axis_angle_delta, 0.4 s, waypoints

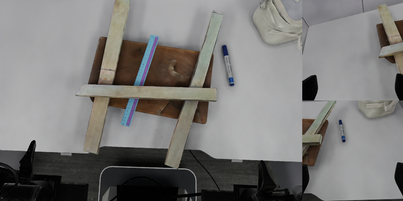R 97 -308 253, 85 1 -53, -1 -100 -3, 99. L 128 301 276, 84 -3 -55, -13 -98 -15, 92. Camera 102 -9 859, 22 1 -98, 4 -100 0

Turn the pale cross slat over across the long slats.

left position: 7.6 -2.9 -0.1; rotation: 0.53 0.42 -0.74 29.2; gripper: 8.2
